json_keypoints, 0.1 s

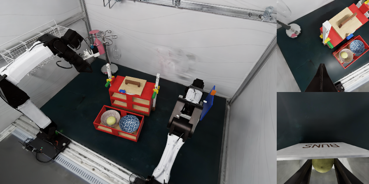R 538 -326 47, 39 -1 -92, 5 -100 3, 56. L 330 224 291, 43 -25 -87, -48 -88 1, 0. Camera -134 -299 817, 61 30 -73, 44 -90 0
{"right": {"points": [491.1, -325.4, 157.6, 536.5, -288.6, 46.1, 540.4, -364.1, 48.5]}, "left": {"points": [278.2, 253.2, 395.3, 324.7, 215.0, 291.0, 334.4, 232.5, 290.9]}}

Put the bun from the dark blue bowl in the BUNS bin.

{"right": {"points": [488.7, -324.4, 151.9, 531.5, -282.4, 39.3, 536.0, -368.6, 42.0]}, "left": {"points": [278.1, 253.2, 395.3, 324.7, 215.0, 291.1, 334.3, 232.5, 290.9]}}
